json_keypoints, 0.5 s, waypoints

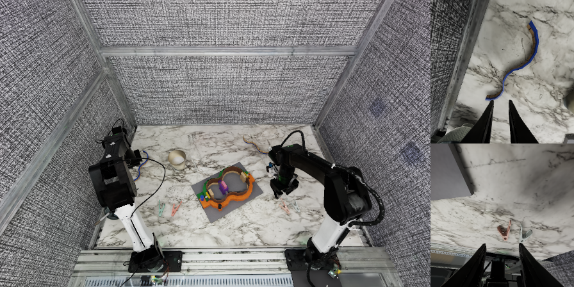R 245 -228 70, -24 -7 -97, 37 -93 -2, 50. L 399 468 78, 16 8 -98, 44 -90 0, 23. Camera -127 75 880, 64 -1 -77, -1 -100 0
{"right": {"points": [274.1, -219.2, 185.8, 232.5, -195.6, 70.3, 258.5, -260.5, 68.9]}, "left": {"points": [379.2, 458.6, 195.7, 408.2, 449.1, 77.8, 389.5, 487.3, 77.8]}}

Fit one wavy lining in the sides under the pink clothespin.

{"right": {"points": [272.1, -218.7, 179.4, 230.9, -196.5, 63.5, 256.2, -261.5, 63.1]}, "left": {"points": [378.2, 458.2, 194.8, 406.2, 448.7, 76.7, 387.8, 486.5, 76.7]}}
